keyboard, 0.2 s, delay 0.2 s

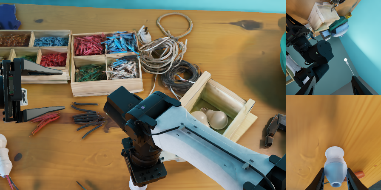R 19 739 269, -8 99 -8, 33 -5 -94, 38. L -137 522 347, 93 28 26, -10 -48 87, 61. Camera 792, 3 84 55, 100 -4 0

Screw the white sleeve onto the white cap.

R> r5 x11 L> d2 s6 i6 e1 j1 z8
